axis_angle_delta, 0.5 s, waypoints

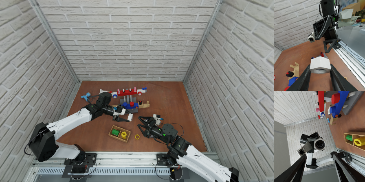R 158 -90 239, 55 83 -10, -26 6 -96, 66. L 194 -17 235, -19 -93 -30, -93 27 -25, 43. Camera -140 -73 889, 64 1 -77, 1 -100 0

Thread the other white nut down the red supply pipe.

right position: 0.0 0.0 0.9; rotation: 0.58 -0.82 -0.03 2.3; gripper: 6.6
left position: -0.4 -1.3 0.9; rotation: -0.74 -0.08 -0.67 5.9; gripper: 0.0
